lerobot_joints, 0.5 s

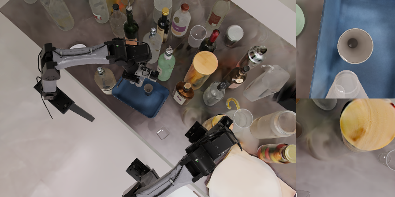R joints -13 77 99 -84 -5 -11, 277 -356 309, 47 0 -88, -1 -100 -1, 92. L joints -40 111 106 -69 12 29, 313 12 170, 8 -31 -95, -94 -33 3, 46. Camera 82 -225 1218, 17 13 -98, 65 -76 1
{"right_j1.pos": -13.4, "right_j2.pos": 77.0, "right_j3.pos": 99.1, "right_j4.pos": -84.3, "right_j5.pos": -5.5, "right_j6.pos": -11.3, "right_grip.pos": 100, "left_j1.pos": -39.7, "left_j2.pos": 111.3, "left_j3.pos": 106.1, "left_j4.pos": -68.6, "left_j5.pos": 11.8, "left_j6.pos": 29.0, "left_grip.pos": 50}

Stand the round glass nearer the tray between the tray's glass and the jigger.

{"right_j1.pos": -13.4, "right_j2.pos": 77.0, "right_j3.pos": 99.1, "right_j4.pos": -84.3, "right_j5.pos": -5.5, "right_j6.pos": -11.3, "right_grip.pos": 100, "left_j1.pos": -39.9, "left_j2.pos": 107.9, "left_j3.pos": 98.4, "left_j4.pos": -61.3, "left_j5.pos": 12.0, "left_j6.pos": 28.7, "left_grip.pos": 45}
